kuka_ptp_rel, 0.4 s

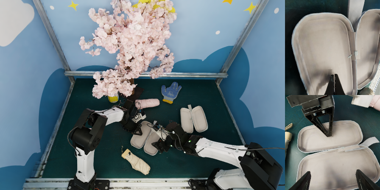R joints 50 78 32 0 -6 -6, 229 -43 69, 40 56 -72, 81 -59 -1, 78. L joints -26 113 67 -34 36 6, 283 51 21, -16 -59 -79, -52 -63 58, 0. Camera -122 67 891, 63 -3 -78, -1 -100 3

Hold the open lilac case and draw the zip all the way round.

R: PTP_REL {A1 -4.32, A2 3.78, A3 -3.08, A4 5.82, A5 -6.62, A6 -6.99}
R: GRIP(79.5)
L: PTP_REL {A1 -0.01, A2 -0.05, A3 -0.13, A4 0.20, A5 0.03, A6 -0.01}
